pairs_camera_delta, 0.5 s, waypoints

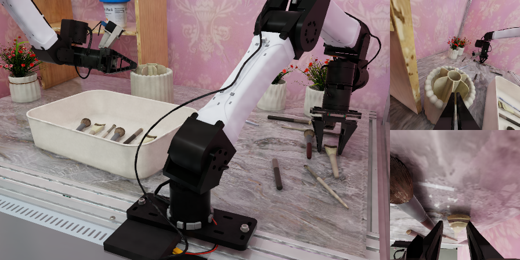R 305 42 841, -10 99 11, 98 12 -19, 41. L -182 -189 1085, 99 14 7, 6 9 -99, 4. Camera 378, 0 -92 -39

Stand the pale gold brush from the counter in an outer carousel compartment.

R: position x=+9 y=+3 z=+8 rotation rx=+1.9 ry=+0.7 rz=-2.2 grip=-24 | L: position x=-2 y=+14 z=+4 rotation rx=-2.9 ry=-1.2 rz=+1.7 grip=+1
